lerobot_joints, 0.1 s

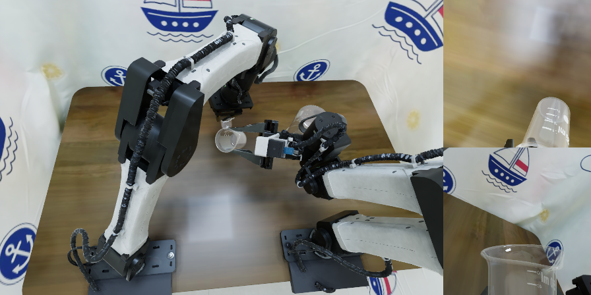R joints 16 79 12 68 -64 -33, 216 -11 181, 18 98 0, 83 -15 54, 40. L joints -39 128 115 -86 -10 -52, 328 1 101, 0 24 -97, 21 -95 -23, 11. Camera -7 50 607, 43 -8 -90, -8 -100 5
{"right_j1.pos": 16.1, "right_j2.pos": 79.4, "right_j3.pos": 11.5, "right_j4.pos": 68.3, "right_j5.pos": -63.8, "right_j6.pos": -32.5, "right_grip.pos": 43, "left_j1.pos": -39.3, "left_j2.pos": 128.0, "left_j3.pos": 115.4, "left_j4.pos": -86.0, "left_j5.pos": -10.4, "left_j6.pos": -52.1, "left_grip.pos": 11}

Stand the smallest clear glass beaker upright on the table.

{"right_j1.pos": 16.1, "right_j2.pos": 79.4, "right_j3.pos": 11.5, "right_j4.pos": 68.3, "right_j5.pos": -63.8, "right_j6.pos": -32.5, "right_grip.pos": 0, "left_j1.pos": -38.9, "left_j2.pos": 131.7, "left_j3.pos": 116.1, "left_j4.pos": -88.0, "left_j5.pos": -13.8, "left_j6.pos": -51.3, "left_grip.pos": 0}
